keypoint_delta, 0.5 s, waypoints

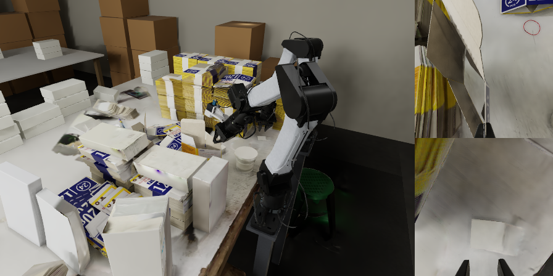R 291 654 1190, -3 96 27, 100 2 1, 27. L 34 501 825, -53 79 31, 63 13 76, 2. Camera 715, 0 51 86, 100 0 0

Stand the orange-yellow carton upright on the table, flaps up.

R502503498501502495511500495 L500500500497499497503501503
